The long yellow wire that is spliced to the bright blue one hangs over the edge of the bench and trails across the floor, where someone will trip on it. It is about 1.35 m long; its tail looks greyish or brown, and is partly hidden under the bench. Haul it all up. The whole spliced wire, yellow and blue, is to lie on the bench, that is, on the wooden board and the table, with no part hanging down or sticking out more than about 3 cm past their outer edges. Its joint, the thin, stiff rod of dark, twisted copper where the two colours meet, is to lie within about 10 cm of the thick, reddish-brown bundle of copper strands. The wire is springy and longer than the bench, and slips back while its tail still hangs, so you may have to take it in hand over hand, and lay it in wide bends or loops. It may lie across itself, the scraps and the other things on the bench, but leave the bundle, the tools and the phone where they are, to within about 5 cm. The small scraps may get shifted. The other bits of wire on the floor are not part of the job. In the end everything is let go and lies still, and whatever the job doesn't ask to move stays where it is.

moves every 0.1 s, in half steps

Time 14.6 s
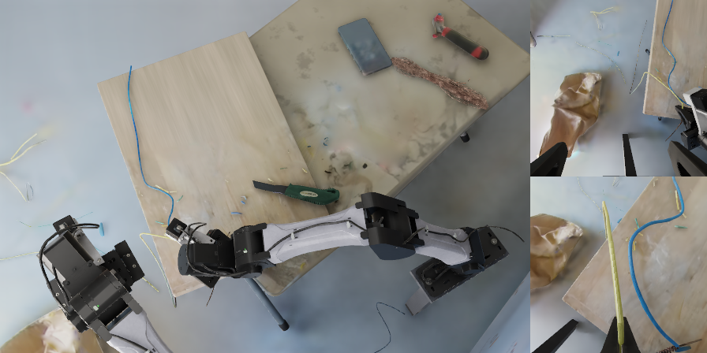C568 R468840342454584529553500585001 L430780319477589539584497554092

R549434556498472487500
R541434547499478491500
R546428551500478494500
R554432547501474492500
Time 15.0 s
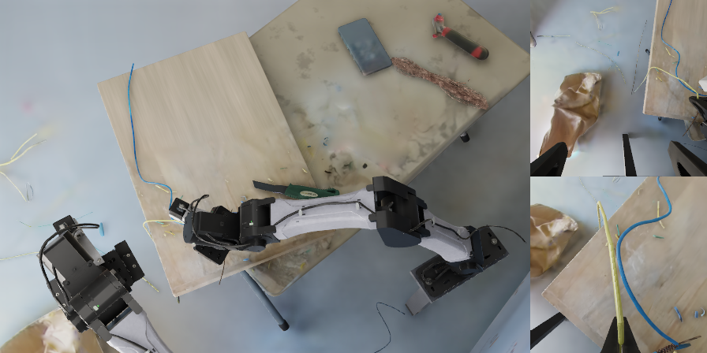C568 R471836352455585526547498588001 L430780319477589539584497554092

R563432553501470490500
R551438536501474492500
R558438542504474493500
R567442539505470491500
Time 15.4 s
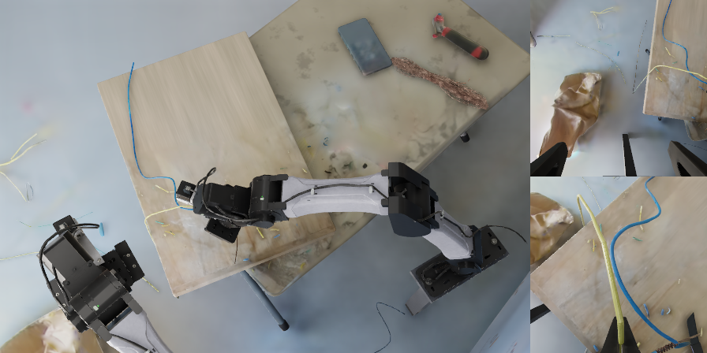C568 R476831361456587524539494592001 L430780319477589539584497554092

R578440545508466490500
R563442534504474493500
R564440536506472494500
R571446534509468492500
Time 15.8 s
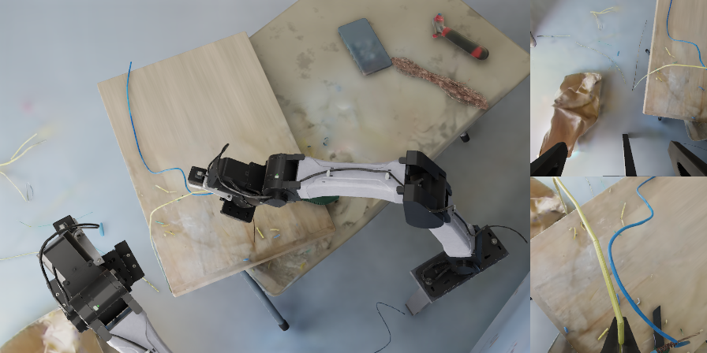C568 R485826370458588523526488596001 L430780319477589539584497554092

R583450541510464489500
R570452530507472492500
R570450532506472494500
R573454528507470492500
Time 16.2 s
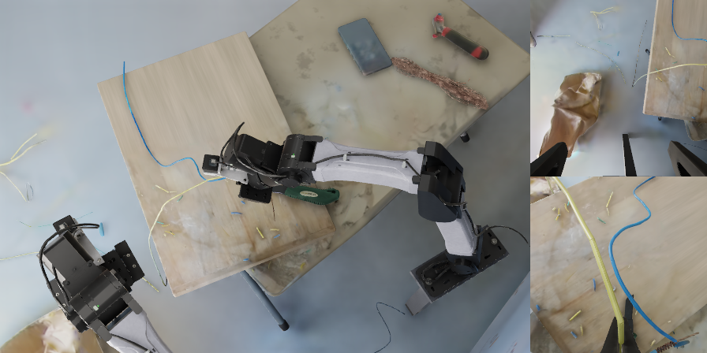C568 R492823378460588523517482597001 L430780319477589539584497554092

R587456537508468490500
R571458526504476493500
R573460528504476493500
R574464525505476491500
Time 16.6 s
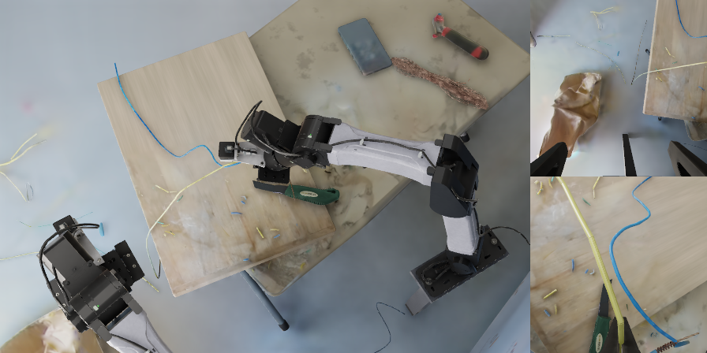C568 R501819388462589524506477597001 L430780319477589539584497554092

R587468531504474489500
R573470520503480492500
R575470523503482492500
R575474521501480492500
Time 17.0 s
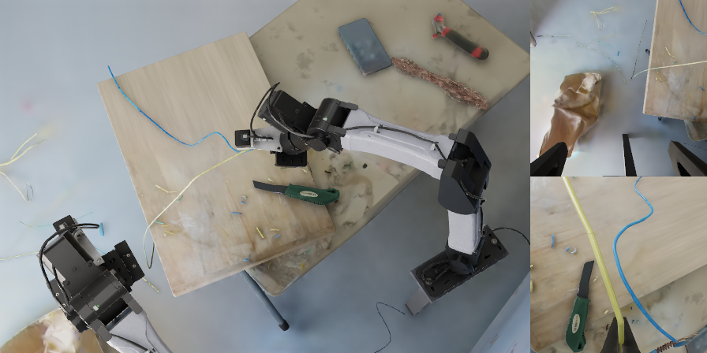C568 R510818396465590525498473596001 L430780319477589539584497554092

R585476529501480490500
R572476518500484494500
R574478518500486494500
R575480516499486491500
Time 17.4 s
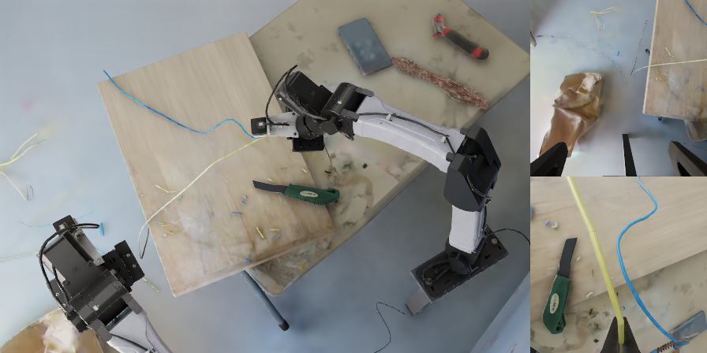C568 R518817404468591526494471595001 L430780319477589539584497554092

R583484523499486491500
R571482515498490493500
R571484513498490493500
R571486513496490492500
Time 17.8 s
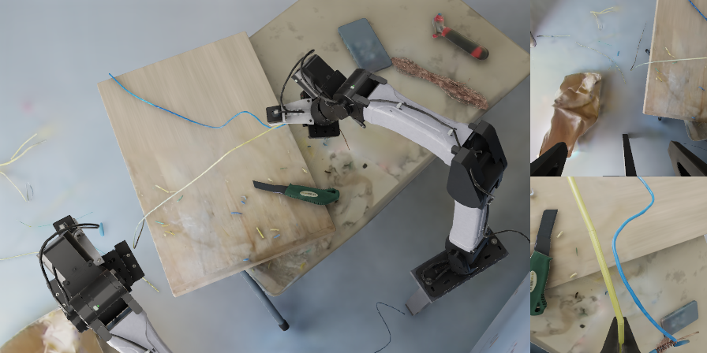C568 R528818412473592527490470595001 L430780319477589539584497554092

R578488518496490492500
R570488511496494494500
R562488504496494494500
R551486494495492496500
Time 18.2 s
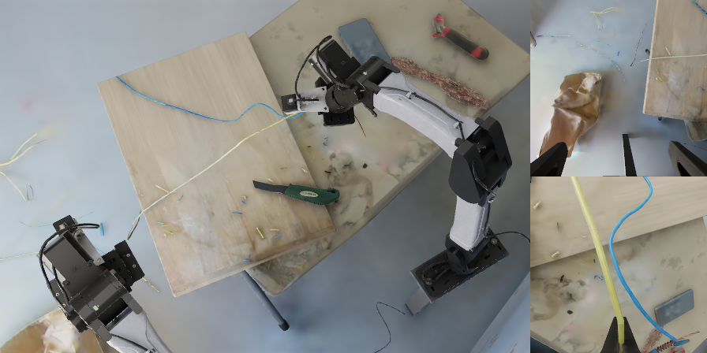C568 R536819420477593528490470595001 L430780319477589539584497554092

R547486492495494496500
R545488492495496496500
R542488489494496498500
R537490485494496498500
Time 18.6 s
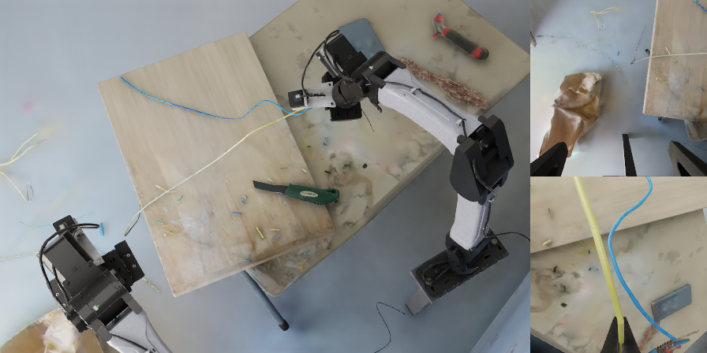C568 R540819423479594528489469594001 L430780319477589539584497554092

R533490484494496498500
R534490482494496498500
R534492482494496498500
R534492482492496497500
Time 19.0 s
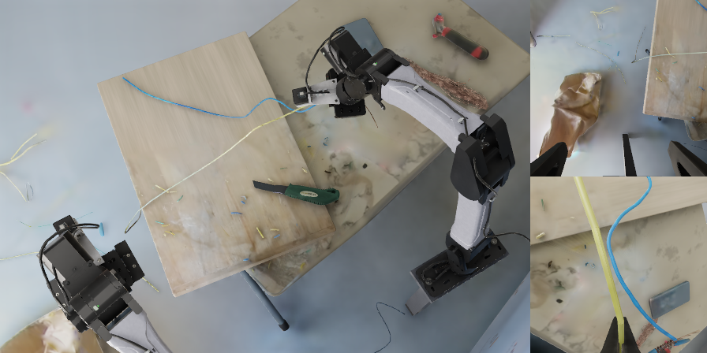C568 R542819425480594528488469594001 L430780319477589539584497554092

R528492478492496497500
R523492476492496499500
R518490472494496500500
R518490472494498500500
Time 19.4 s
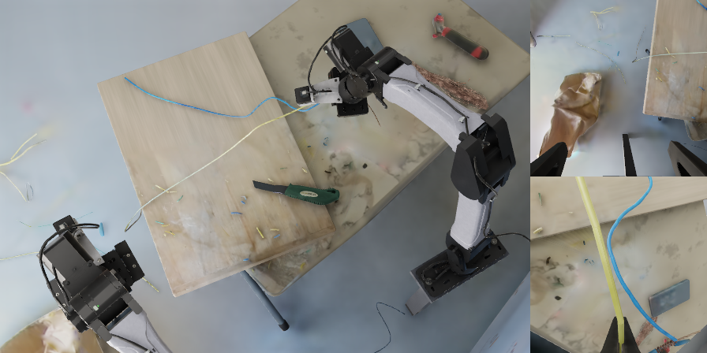C568 R544819425480594528488469594001 L430780319477589539584497554092

R518490472494498500500
R518490472494498500500
R515488475493498502500
R510486482
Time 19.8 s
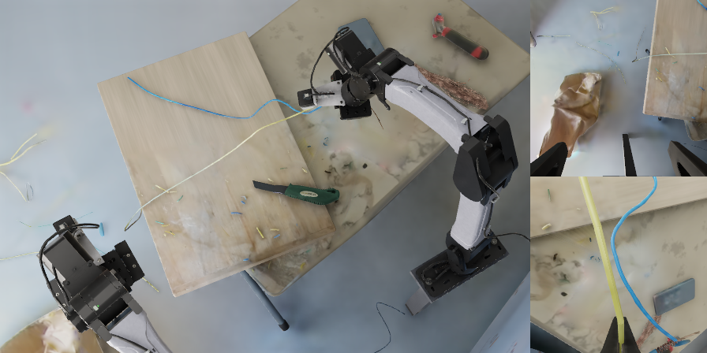C568 R545820423481595526487471595001 L430780319477589539584497554092

R504490489
R500498494
R499504497
hold
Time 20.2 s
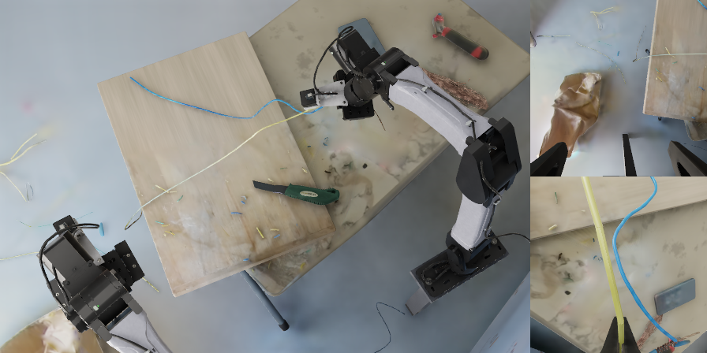C568 R546818422480595525487472595001 L430780319477589539584497554092

hold
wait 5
R520518515501498498500 L490522511504510501492
R543534529501496498500 L479544525506520500492
R558542542500494500500 L473558535510528501495
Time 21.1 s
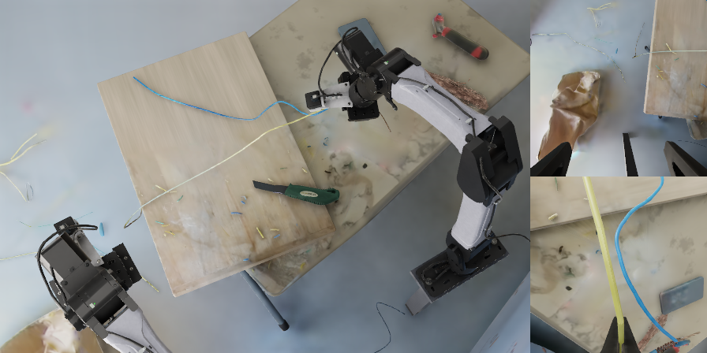C568 R549821422482596523486475596001 L429784319479590539585497553085

R556536553505492504500 L466552544518534504491
R547530556508488507500 L465548554521538507492
R541532554508486507500 L465548556521540507500
R543534554508484507500 L463550559521540507492
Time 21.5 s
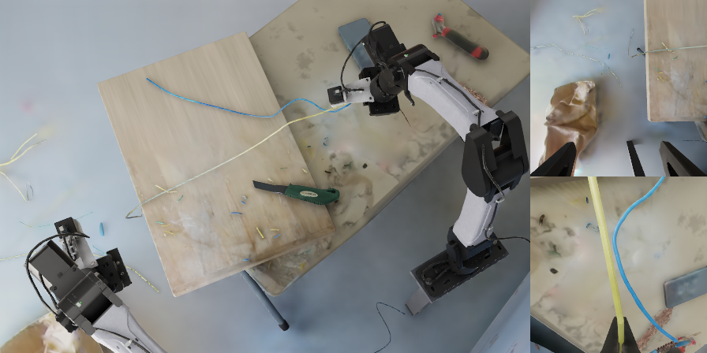C568 R563829430481596521485476596001 L424795324486588546592494539075

R545538555506484506500 L464554558522540505492
R545546555505486504500 L465554556522540505495
R544556553503486503500 L466554556522542505492
R544566551501486503500 L466554556523542506492
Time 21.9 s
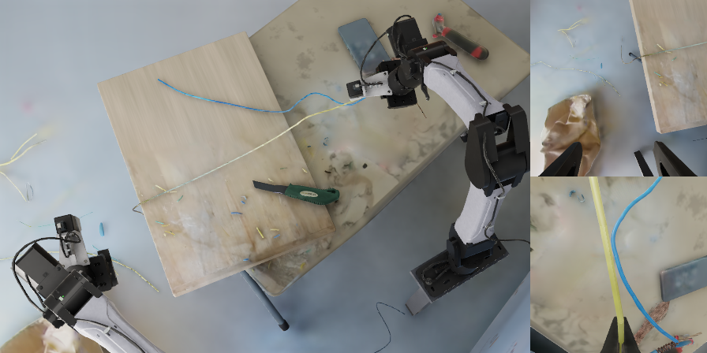C568 R572834437479595522482475595001 L419806331494585553597492524064

R542564546499486502500 L470552553522542505500
R541566547501488503500 L468556551522542505492
R538568544501488503500 L468560552523544506492
R530564537501490503500 L474556546522540505495
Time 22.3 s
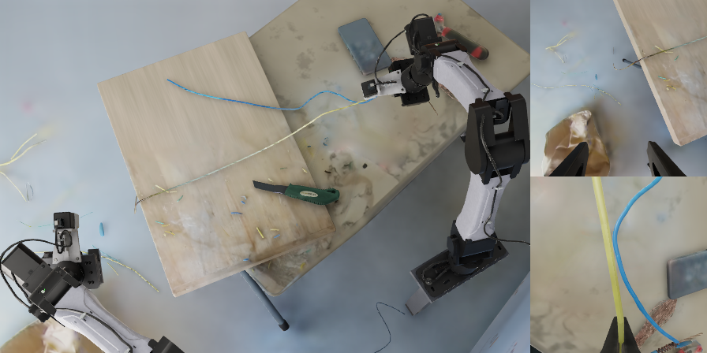C568 R581843443478596520479476595001 L414816337503581559599492506054

R527568532501490503500 L476560547520540503492
R526570530501492503500 L477560549522542503492
R523566527501494503500 L478556546521538501500
R525568527 L475554549522538503493
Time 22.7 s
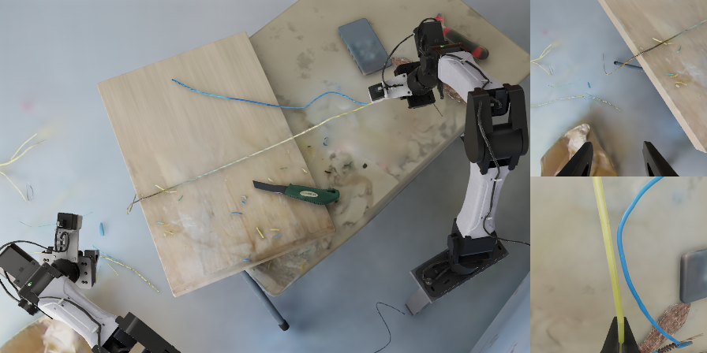C568 R586851445477596519476476594001 L411829342515578560599490489045

R525568525 L474546552526538504493
R521568524 L475544555526538504500
R511552516 L482554555523536501494
R503534511 L489556553521534501494
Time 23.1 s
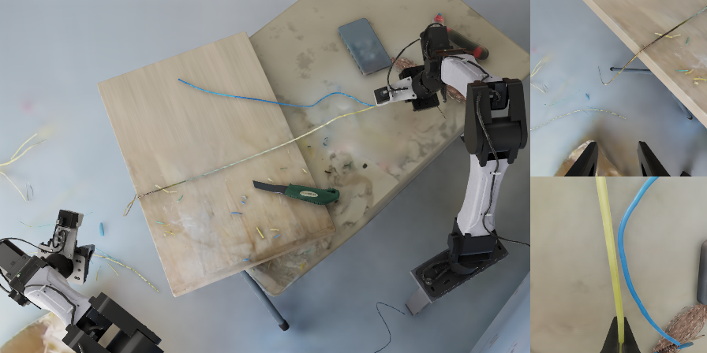C568 R589858448478596519476476594001 L407838348523575562597492475037

R497520509 L496552551522532499500
R496518507 L502534539520526498500
R497518503 L507526536518522497500
R497518503 L511522535516520497500
